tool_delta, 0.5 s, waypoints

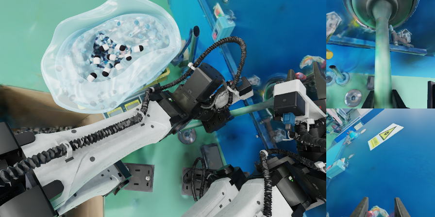R 254 272 160, 0 -13 99, 57 -82 -11, 33. L 170 447 130, 80 60 4, 25 -26 -93, 21. Camera 1071, -3 95 32, 100 4 0

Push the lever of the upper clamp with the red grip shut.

R474487503500493509491 L500500503499499499479
